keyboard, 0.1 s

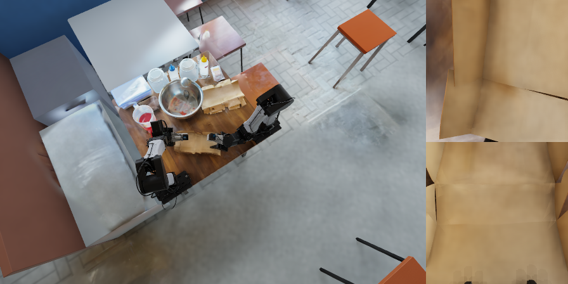R 0 1112 345, -78 63 5, 7 1 100, 41. L -225 1097 397, 20 84 50, 0 51 -86, 0. Camera 1128, 0 95 30, 100 0 0

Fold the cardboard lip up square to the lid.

R> a1 x1 L> d4
